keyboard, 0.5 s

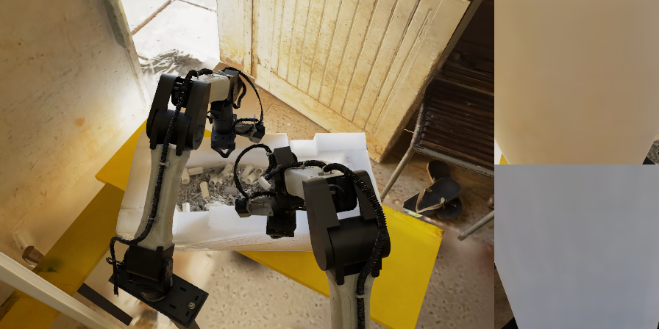R 73 869 395, -15 99 2, 5 -1 100, 69. L -62 870 643, 2 100 -3, -6 -3 -100, 59. Camera 982, 0 83 55, 100 0 0

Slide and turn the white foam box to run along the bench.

R> d2 r2 s5 k1 e4 x41 L> d20 r2 w1 e4 l1 x42
